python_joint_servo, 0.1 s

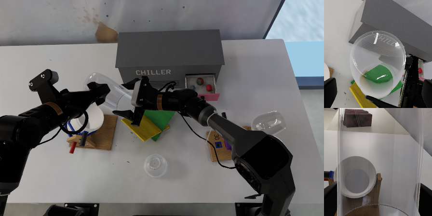R joints 40 113 -81 -78 -42 58, 342 141 236, 18 95 -24, 98 -16 9, 84. L joints -10 62 -69 -14 53 -26, 299 197 339, 70 -29 -65, 11 -86 50, 99. Camera 6 -18 852, 44 4 -90, 1 -100 -4
right.servo_j([0.698, 1.978, -1.414, -1.368, -0.737, 1.018])
right.gripper.move(0.084)
left.servo_j([-0.172, 1.082, -1.200, -0.239, 0.920, -0.455])
left.gripper.move(0.099)

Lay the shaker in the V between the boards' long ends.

right.servo_j([0.698, 1.978, -1.413, -1.367, -0.737, 1.017])
right.gripper.move(0.075)
left.servo_j([-0.165, 1.068, -1.227, -0.238, 0.975, -0.457])
left.gripper.move(0.100)
